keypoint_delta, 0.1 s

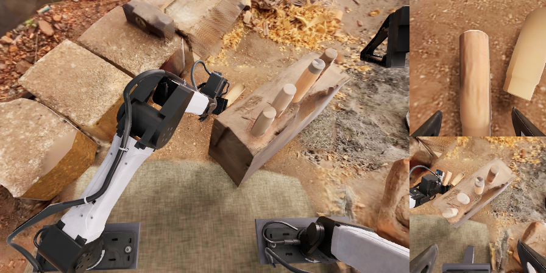R 286 242 226, -1 88 48, 100 -1 3, 92. L 38 756 442, 17 84 52, 95 0 -30, 78. Camera 784, 1 93 37, 100 -1 0

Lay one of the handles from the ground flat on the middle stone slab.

R500500500 L500509503494502500502501496
